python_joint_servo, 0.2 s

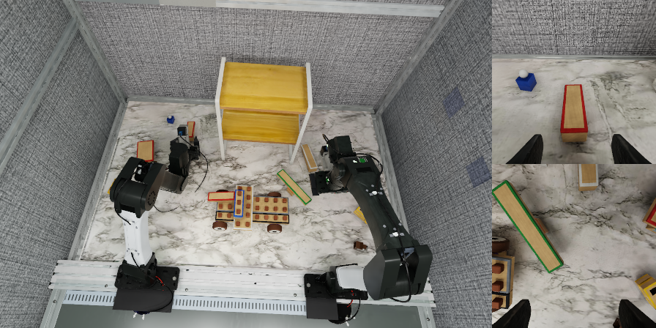R joints 9 82 70 -65 1 0, 288 -258 159, 23 2 -97, 16 -99 2, 78. L joints -11 122 49 55 -14 -4, 513 240 59, 96 5 -29, 5 -100 0, 61. Camera -91 0 981, 48 0 -88, 4 -100 2
right.servo_j([0.164, 1.424, 1.224, -1.130, 0.014, -0.004])
right.gripper.move(0.078)
left.servo_j([-0.199, 2.131, 0.857, 0.965, -0.240, -0.068])
left.gripper.move(0.061)

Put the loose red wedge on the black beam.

right.servo_j([0.163, 1.424, 1.227, -1.131, -0.008, -0.007])
left.servo_j([-0.195, 2.190, 0.911, 0.988, -0.254, -0.068])
